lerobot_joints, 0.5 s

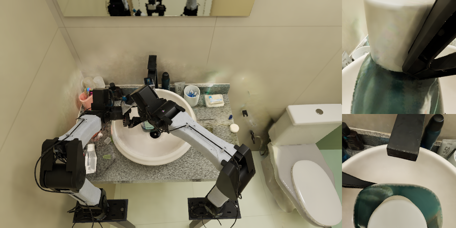R joints 45 89 85 -45 25 25, 340 16 261, 72 12 -69, 18 -98 1, 41. L joints -4 91 56 -9 66 49, 354 55 198, 24 -93 -29, -97 -21 -13, 70. Camera -144 -37 940, 55 -2 -84, -2 -100 1
{"right_j1.pos": 45.5, "right_j2.pos": 89.4, "right_j3.pos": 85.2, "right_j4.pos": -45.4, "right_j5.pos": 25.3, "right_j6.pos": 25.1, "right_grip.pos": 43, "left_j1.pos": -3.5, "left_j2.pos": 91.1, "left_j3.pos": 56.2, "left_j4.pos": -9.2, "left_j5.pos": 65.6, "left_j6.pos": 49.0, "left_grip.pos": 74}

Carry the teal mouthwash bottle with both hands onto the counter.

{"right_j1.pos": 45.5, "right_j2.pos": 91.7, "right_j3.pos": 105.1, "right_j4.pos": -65.3, "right_j5.pos": 25.6, "right_j6.pos": 27.5, "right_grip.pos": 32, "left_j1.pos": -6.7, "left_j2.pos": 85.3, "left_j3.pos": 66.7, "left_j4.pos": -24.2, "left_j5.pos": 65.7, "left_j6.pos": 45.2, "left_grip.pos": 31}
